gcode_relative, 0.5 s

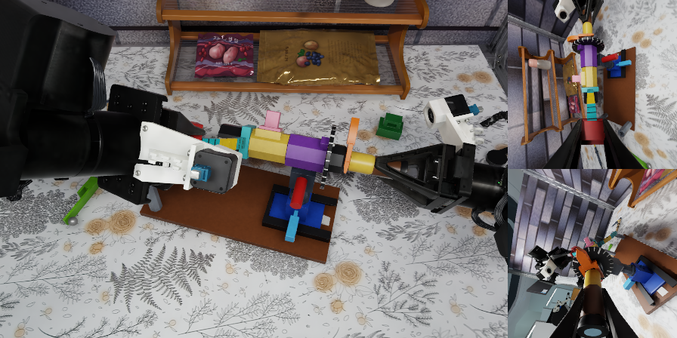R 275 -174 174, 28 96 -2, 31 -11 -94, 24. L 257 66 243, 51 -57 -65, -67 20 -71, 30. Camera -30 4 590, 59 -2 -81, -2 -100 1

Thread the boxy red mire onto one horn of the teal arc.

T1 G91 G1 X0.0 Y0.0 Z0.0 A0.0 B0.0 C0.0 S0.0
T2 G91 G1 X-0.1 Y-0.6 Z-0.6 A0.0 B0.0 C0.0 S0.0
